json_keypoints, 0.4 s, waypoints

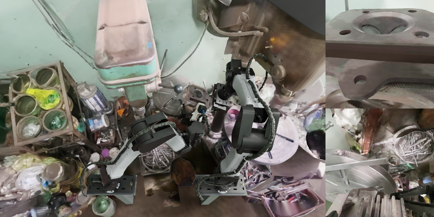R 344 -231 95, 22 25 -94, -97 17 -19, 77. L 340 -131 50, 100 -4 -4, -5 -94 -33, 88. Camera -184 -11 817, 56 3 -83, 1 -100 -3
{"right": {"points": [317.3, -261.0, 208.4, 391.3, -238.7, 104.5, 297.1, -222.5, 86.4]}, "left": {"points": [220.5, -126.3, 54.7, 337.7, -181.5, 31.9, 342.9, -79.9, 67.6]}}

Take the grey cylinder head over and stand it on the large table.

{"right": {"points": [324.2, -248.9, 171.4, 399.5, -227.5, 68.0, 305.5, -204.7, 50.9]}, "left": {"points": [220.5, -126.4, 54.8, 338.7, -162.2, 38.7, 341.9, -99.2, 60.9]}}
